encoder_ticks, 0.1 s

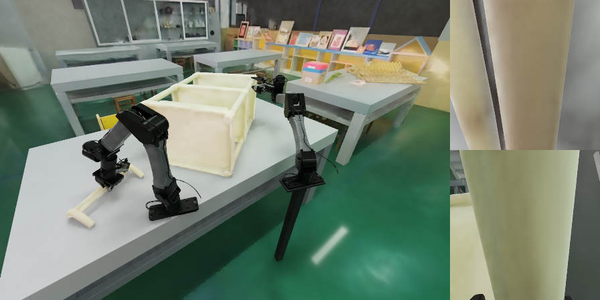R joints -10 144 127 44 -62 -65, 642 -277 324, 58 78 22, -10 -20 97, 48. L joints 56 88 48 -29 -4 89, 166 585 40, 12 33 -94, -53 -78 -34, 18. Camera -562 248 664, 79 -22 -56, -27 -96 0
1931,3688,3494,2546,1344,1312,48,2680,3051,2597,1713,2003,3066,18

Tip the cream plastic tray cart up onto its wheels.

1931,3688,3494,2546,1344,1312,38,2678,3033,2618,1676,2005,3045,0
